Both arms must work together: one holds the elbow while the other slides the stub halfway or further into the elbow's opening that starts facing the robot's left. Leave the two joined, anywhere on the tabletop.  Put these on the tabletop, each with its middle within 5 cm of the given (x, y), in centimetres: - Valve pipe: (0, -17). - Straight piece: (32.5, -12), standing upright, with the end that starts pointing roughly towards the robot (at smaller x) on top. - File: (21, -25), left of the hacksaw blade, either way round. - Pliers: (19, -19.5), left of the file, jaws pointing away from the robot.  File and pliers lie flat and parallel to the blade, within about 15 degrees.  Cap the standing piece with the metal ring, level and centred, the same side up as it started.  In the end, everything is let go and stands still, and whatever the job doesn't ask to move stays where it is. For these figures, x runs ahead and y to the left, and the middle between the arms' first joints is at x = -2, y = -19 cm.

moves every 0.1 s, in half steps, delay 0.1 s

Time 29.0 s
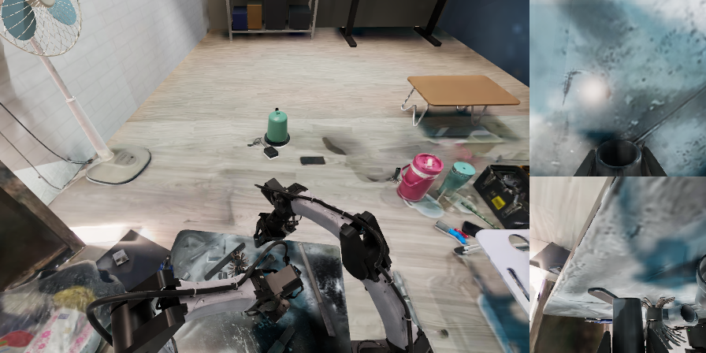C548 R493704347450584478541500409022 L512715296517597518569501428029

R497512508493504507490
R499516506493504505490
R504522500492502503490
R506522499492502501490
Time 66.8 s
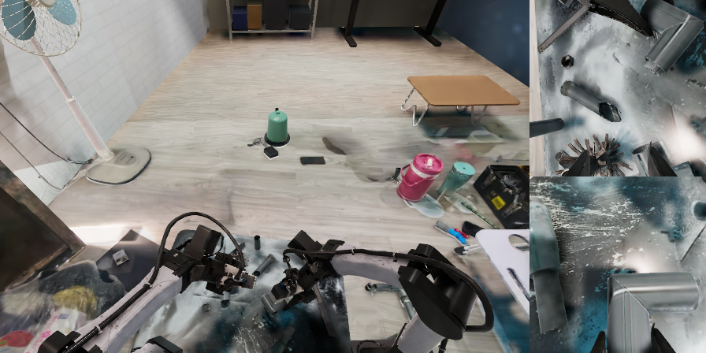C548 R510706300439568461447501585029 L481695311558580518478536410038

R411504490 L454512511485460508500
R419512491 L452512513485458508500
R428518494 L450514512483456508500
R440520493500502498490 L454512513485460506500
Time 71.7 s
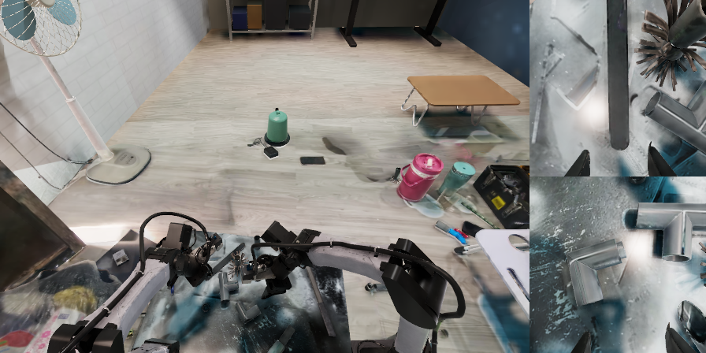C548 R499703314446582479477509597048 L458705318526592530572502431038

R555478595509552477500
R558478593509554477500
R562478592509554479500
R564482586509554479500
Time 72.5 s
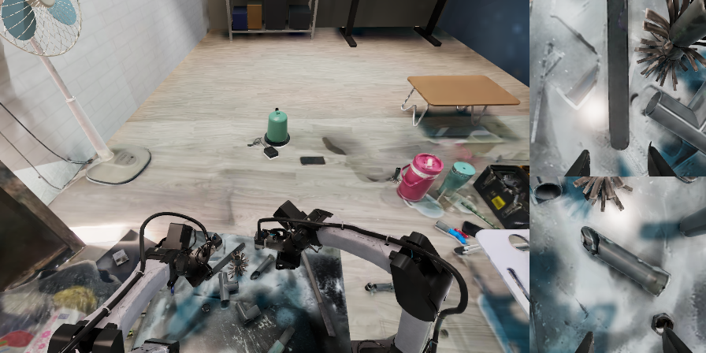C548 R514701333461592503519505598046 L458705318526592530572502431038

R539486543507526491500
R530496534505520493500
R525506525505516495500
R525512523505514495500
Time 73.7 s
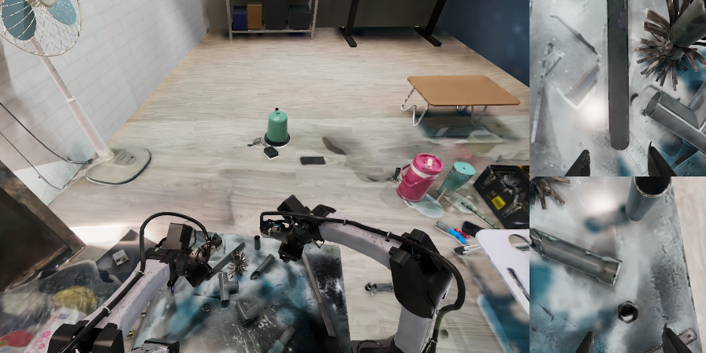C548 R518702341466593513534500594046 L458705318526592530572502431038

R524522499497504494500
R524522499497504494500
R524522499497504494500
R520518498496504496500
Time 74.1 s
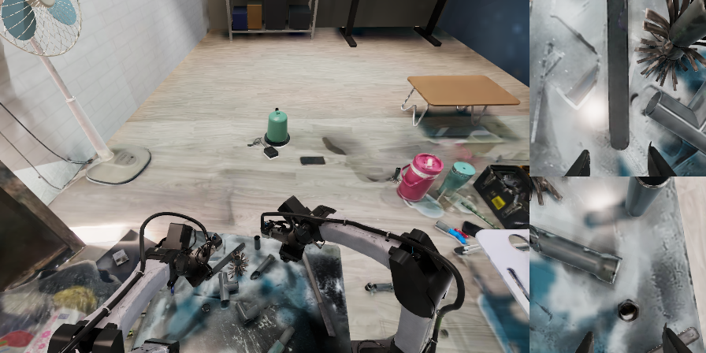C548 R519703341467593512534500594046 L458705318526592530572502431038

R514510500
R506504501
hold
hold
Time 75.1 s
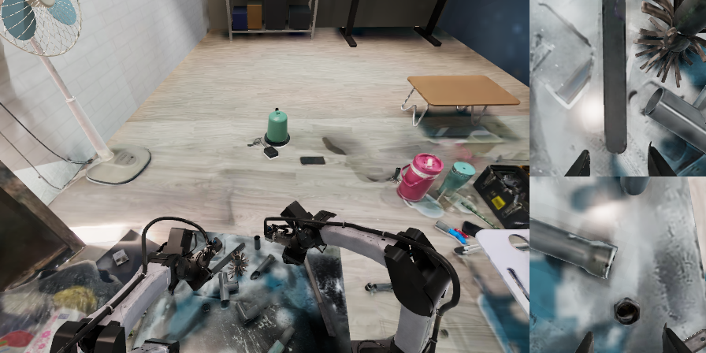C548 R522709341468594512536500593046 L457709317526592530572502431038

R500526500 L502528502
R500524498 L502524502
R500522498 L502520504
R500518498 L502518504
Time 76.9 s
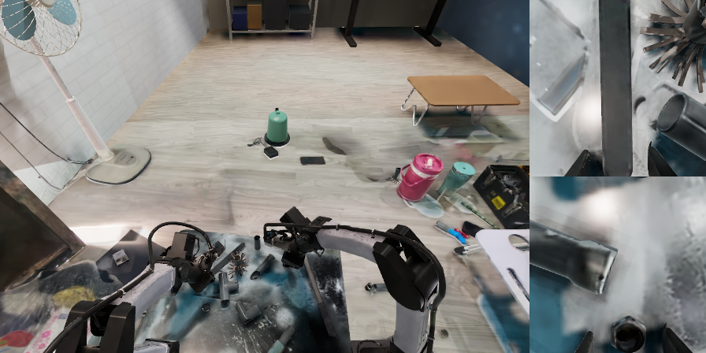C548 R522716341468594512534500594046 L457716318526592530572502430038

R500500500498498500460 L500502500500500500461
R498494504500500500477 L500496504502500500480
R495488507502500502478 L501490508504500498480
R493468507502500502478 L499476512506500499480
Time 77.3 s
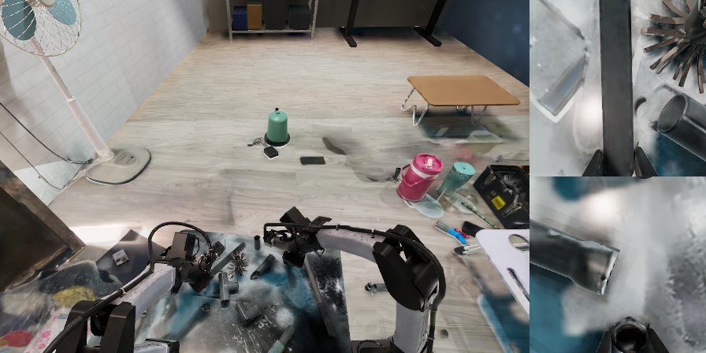C548 R522716341468594511534500594023 L457716318526592530571503430020

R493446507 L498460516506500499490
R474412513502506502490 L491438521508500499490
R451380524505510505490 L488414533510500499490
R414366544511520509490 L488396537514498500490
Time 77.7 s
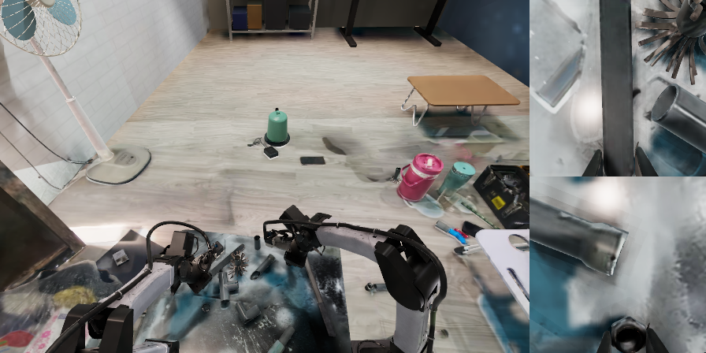C548 R522710341473596508535503594023 L456712317526593527572500430020

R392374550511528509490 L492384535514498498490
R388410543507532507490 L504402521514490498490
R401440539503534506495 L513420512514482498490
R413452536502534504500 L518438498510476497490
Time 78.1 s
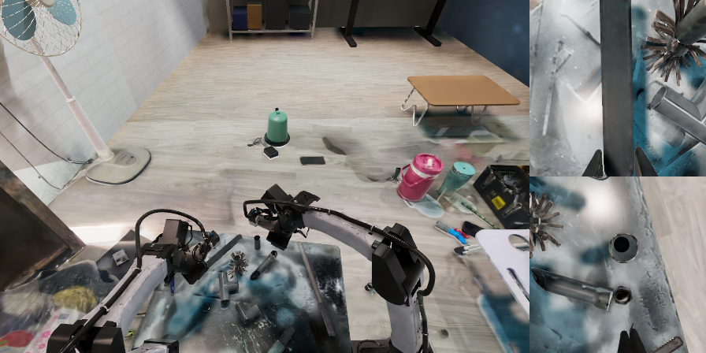C548 R507695348472595514545500589000 L456701318525592530573502432020

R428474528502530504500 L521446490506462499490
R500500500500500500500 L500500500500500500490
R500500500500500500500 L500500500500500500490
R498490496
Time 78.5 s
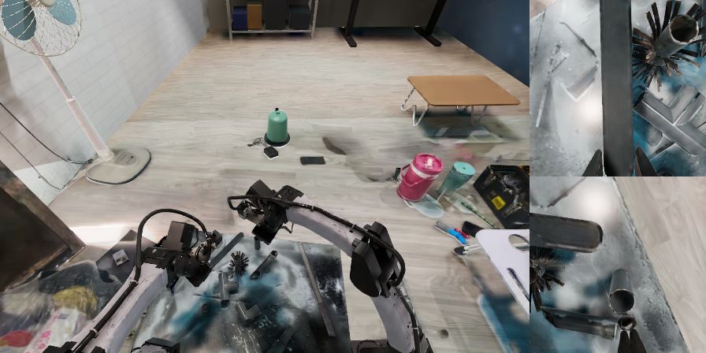C548 R501697350475596515551500586000 L459698317524592531576502436020

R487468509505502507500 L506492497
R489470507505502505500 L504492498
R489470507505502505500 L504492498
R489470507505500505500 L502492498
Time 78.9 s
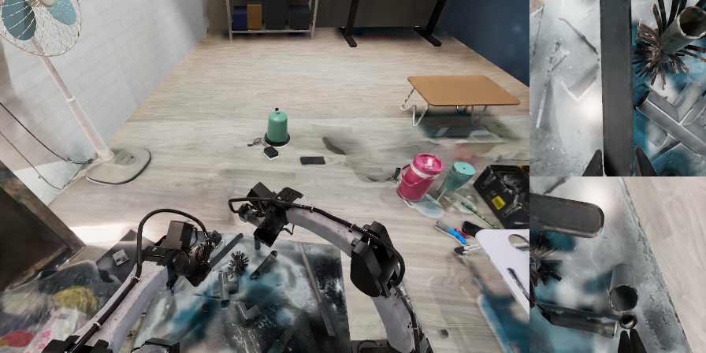C548 R502697350475596514550500586000 L459699317524592531576502435020

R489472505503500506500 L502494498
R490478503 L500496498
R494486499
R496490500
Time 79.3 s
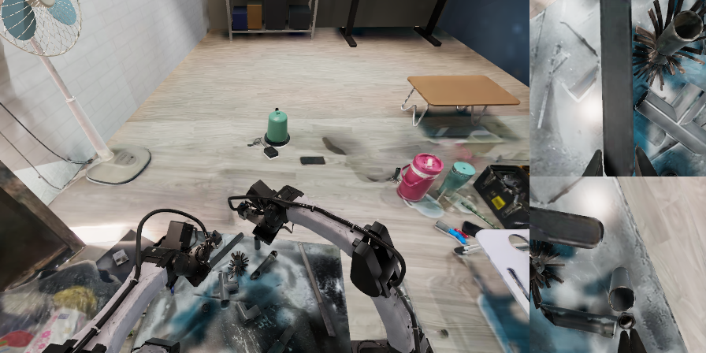C548 R501695351474595515550500586000 L459698317524592532576503435021

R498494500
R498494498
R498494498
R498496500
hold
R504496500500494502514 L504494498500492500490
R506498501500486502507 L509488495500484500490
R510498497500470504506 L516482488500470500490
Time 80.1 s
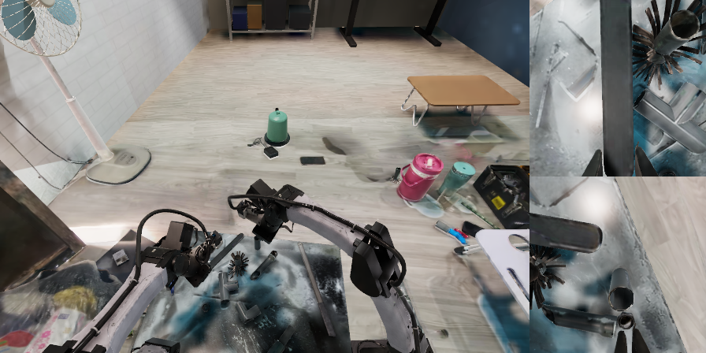C548 R501694351473595516550500587006 L460698316525592531576502435021

R515498496500456504500 L516478486500456502490
R517500494499448506509 L514480485500444502490
R520500488499442506507 L510484487500436502490
R518500482497440506510 L507488491502432502490
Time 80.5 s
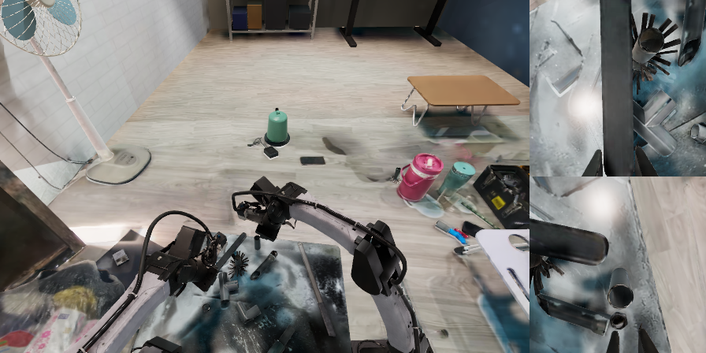C548 R501694352469594511534500594013 L467695312521592534584500446021

R521502478497438506507 L507490491502430502490
R518500482499438508510 L505490493504428502490
R516500484499438508507 L506488497506428503490
R516502484499438508510 L508488501508428501490
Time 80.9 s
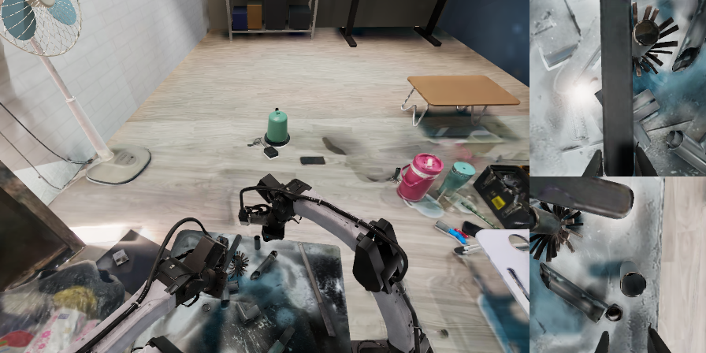C548 R503694350466594501507502600026 L473695308511593535595500469021

R511500489499438510507 L511488505510428501490
R507502493499438512507 L514492504512428501490
R507510495499438512500 L515494506512428501490
R509518493497438510500 L513494510514438500490
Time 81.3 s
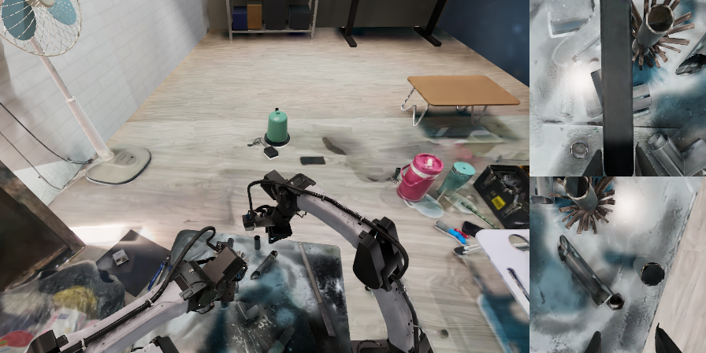C548 R505692349464593491479502598036 L477696305499594535600503497021

R509520491497438510500 L510494515516448498490
R509516493497440512500 L504490519516464498490
R509514493497440512500 L500486520514476502490
R509514495497440512500 L500484520512484501490
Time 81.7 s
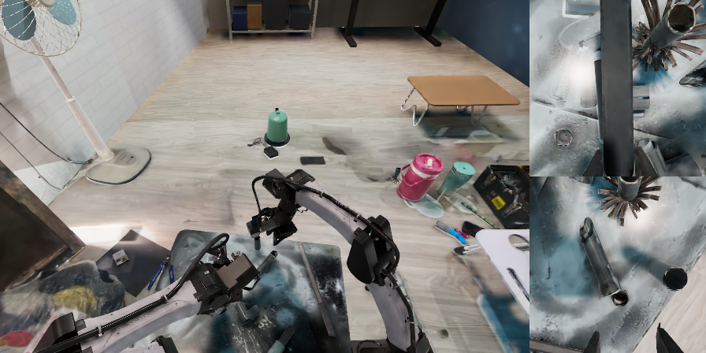C548 R507692347467592479453503588037 L480697306492593536598501518021

R508516497499440512500 L500486520510490503490
R506528499499446512500 L500486520510494503490
R506538499499454512500 L500486520509496505490
R504548498497468510500 L500490516507496505490
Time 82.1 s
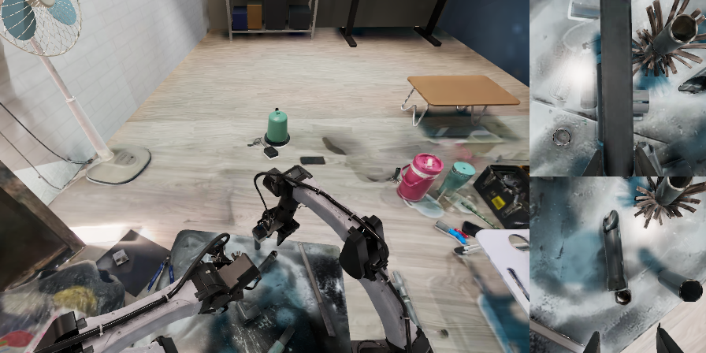C548 R508693346470591471431501572037 L480696307491592538598500522021

R504550498495480505500 L499494510506498503490
R507554495492490503500 L500498504
R509554493490494501500
R509548491490496499500
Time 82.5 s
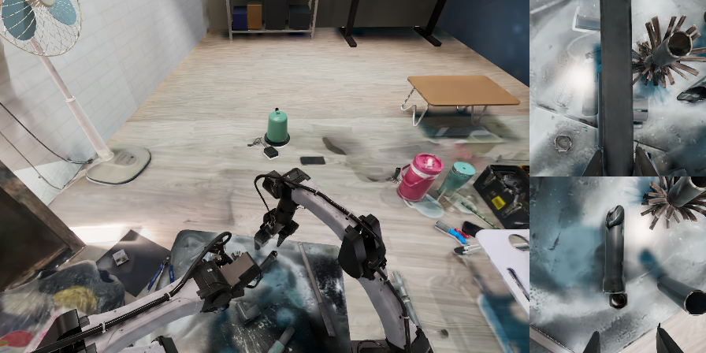C548 R507697346471591469424498565037 L480696309489591540597502523021

R507538493490498499500
R507538493490498499500
R507542493490498499500
R509548491490498499500
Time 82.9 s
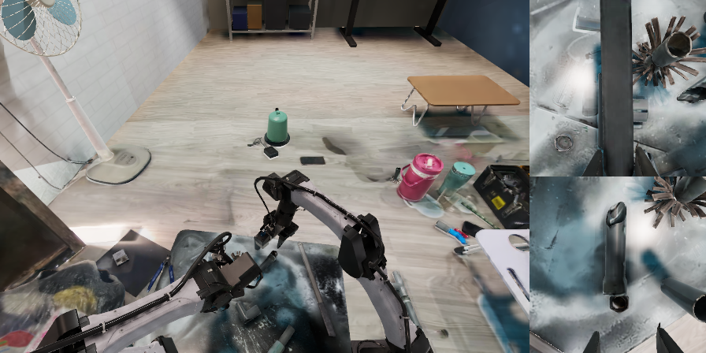C548 R507699346471591469424497565037 L480696309489591540597502523021

R509544489490498499500
R509536489490498499500
R509528491490498501500
R509526491492498501500
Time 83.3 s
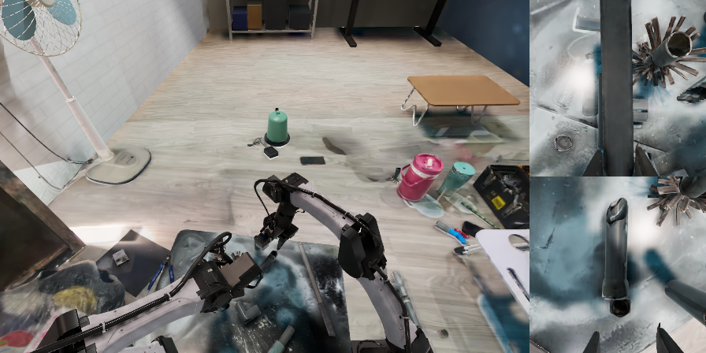C548 R507701346471590468424498564037 L480696309489591540597502523021

R509526491492498501500
R509522491492500499500
R507512495494500501500
R502508498
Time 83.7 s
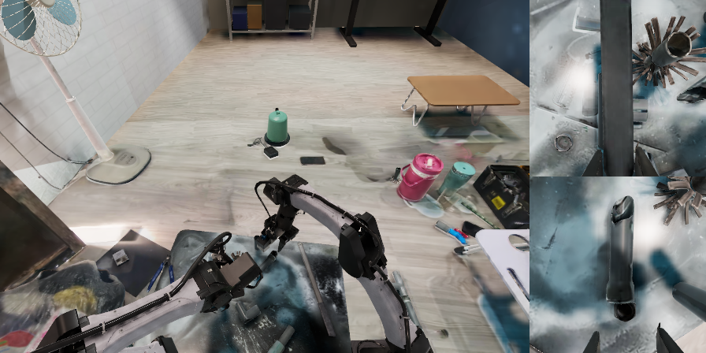C548 R508704345472590466423500564037 L480696309489591541597502523021

R500506498
R500504498
R500506498
hold
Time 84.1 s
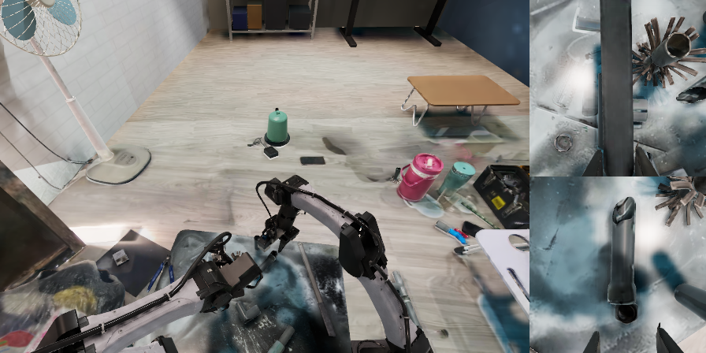C548 R509704345471589465423500564037 L480695309489591541597501523021

hold
hold
R500520500
R500536500
R504534496
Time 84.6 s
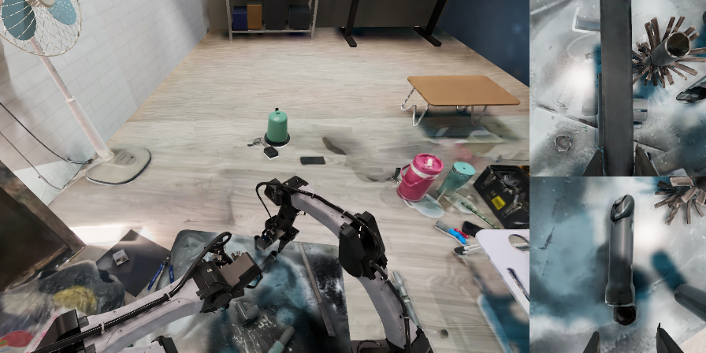C548 R508706345470589466423499564037 L480695309489591541597501523021

R504530496
R502526500
R500524500
R500524500
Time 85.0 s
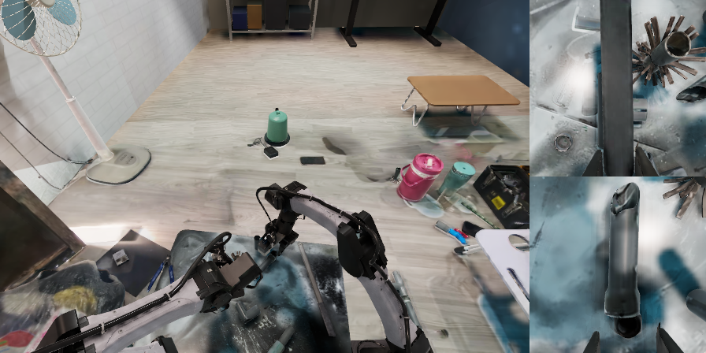C548 R508711345470589466423499564037 L480695309489591540597501523021

R502526498
R502526498
R502524498
R502524500
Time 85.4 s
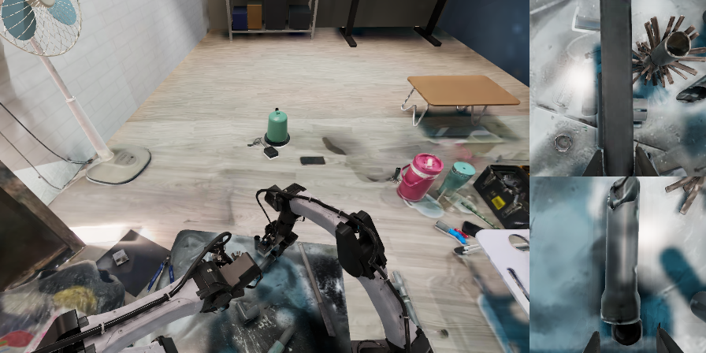C548 R508713345470589466423499564037 L480695309489591540597501523021

R502520500
R502516498
R502512498
R502508498
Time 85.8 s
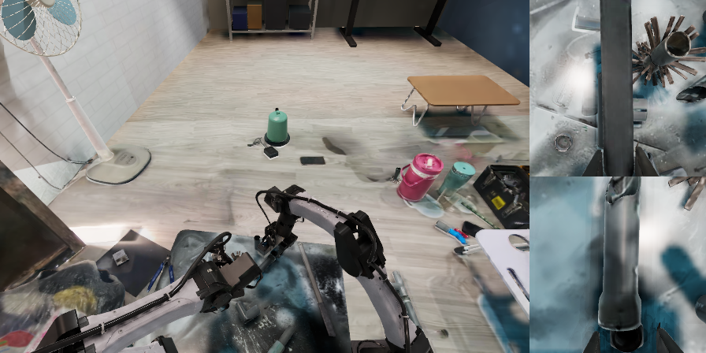C548 R508715345470589466423499564037 L480695309489591540597501523021

R502508498
R502508498
R502508498
R502506500
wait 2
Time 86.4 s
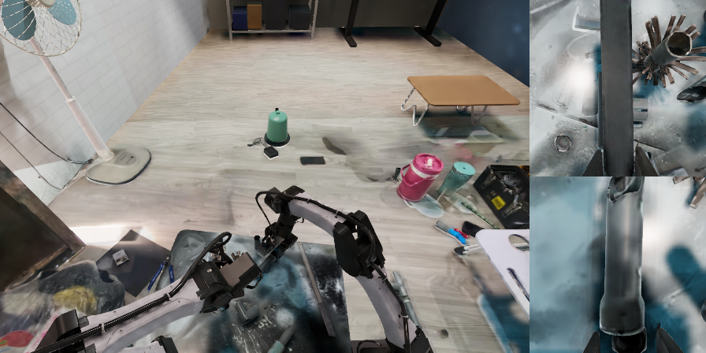C548 R508716345471589465423500564037 L480696309489591540597501523021

hold
R502500502
R504502504
R504502504502500500463
R504502504502500500463
R502502502502500498478
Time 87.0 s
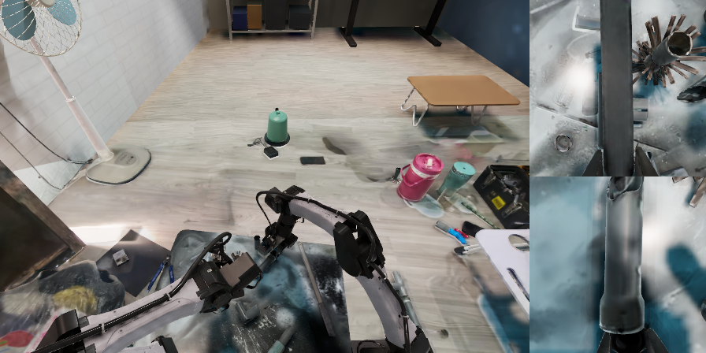C548 R508716345470589465424500564022 L480696309489591540597501523021

R502502502500500498478
R502502502502498498478
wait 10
R500496504
R497490506504500502490
R497476512506500503490
R498462514505500505490
R502440518505502505490
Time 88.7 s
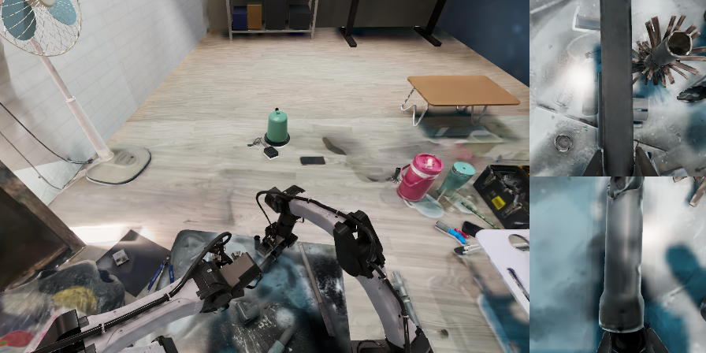C548 R509716346471589466423499564023 L480696309489591540597501523021

R504422515503502506490
R498404514503506508490
R493392511503508508490
R475394509503520510490
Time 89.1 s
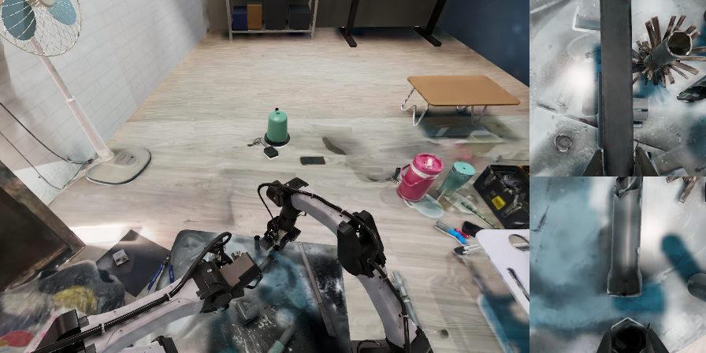C548 R511706348473590466423501564022 L480696309489591540597501523021

R461406508503532510490
R454424501497544508490
R448428498495552507490
R444432496493556507490
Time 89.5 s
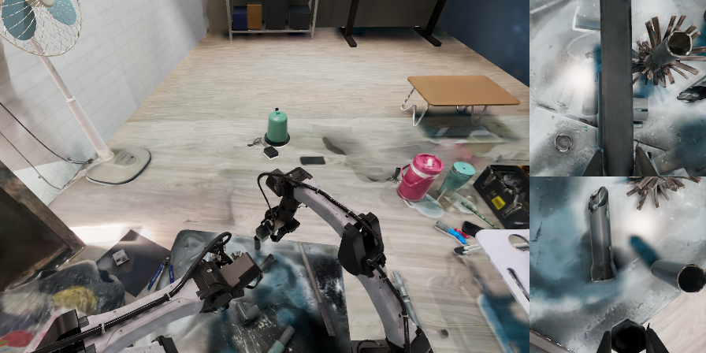C548 R508698351468591473432498573022 L480696309489591540597501523021

R441434491493558509490
R438434495497560512490
R442434493495560509490
R451440486493558507490
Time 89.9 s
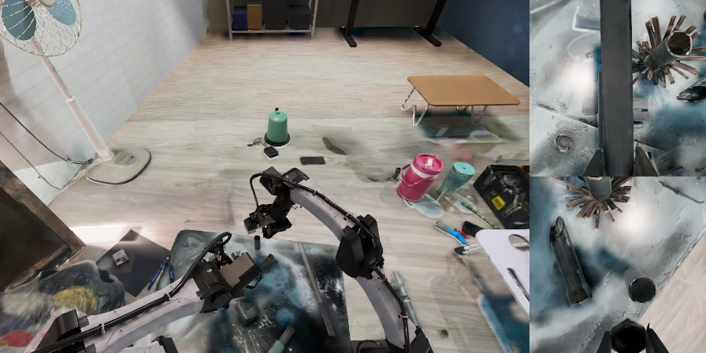C548 R501697354462591481453499588022 L480696309489591540597501523021

R451444488495556509490
R465454486495544509490
R480460480495530507490
R486460480497520508490
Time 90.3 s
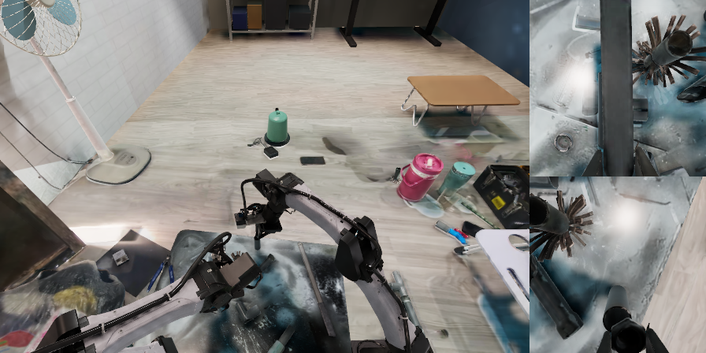C548 R496698355459591489475500597022 L480696309489591540597501523021

R486458480499514510490
R486462480499510510490
R488466479499506508490
R491472477499504508490
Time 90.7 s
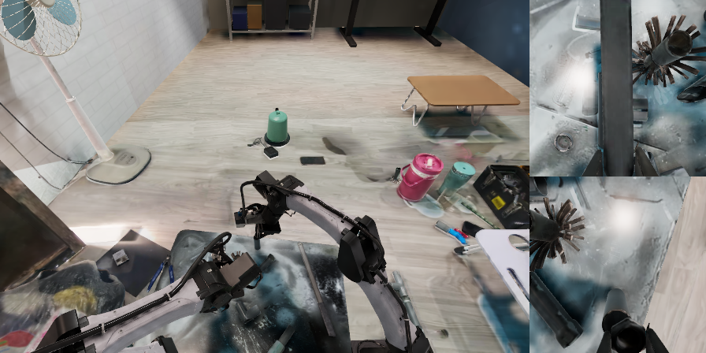C548 R495699355458590492482500598022 L480696309489591540597501523021

R491476477499502506490
R491476477497502506490
R490476479497502506490
R490476479
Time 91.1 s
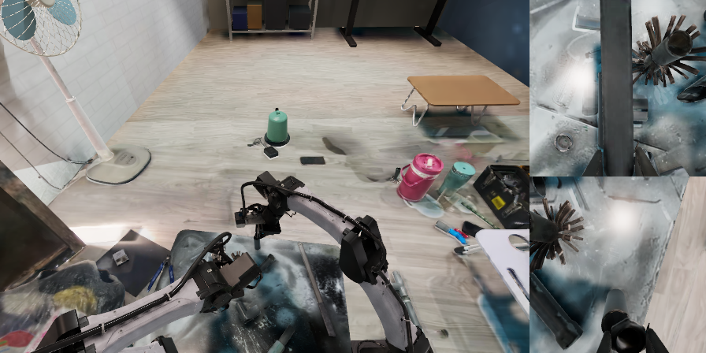C548 R495699355457590493482499598022 L480696309489591540597501523021

R491476477
R490476479
R490476479
R490476481
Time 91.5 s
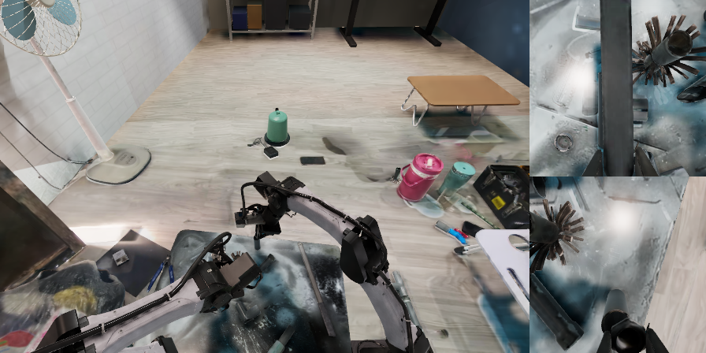C548 R495699355457590493483499599022 L480696309489591540597501523021

R492478485
R493478489
R495478495
R496478500
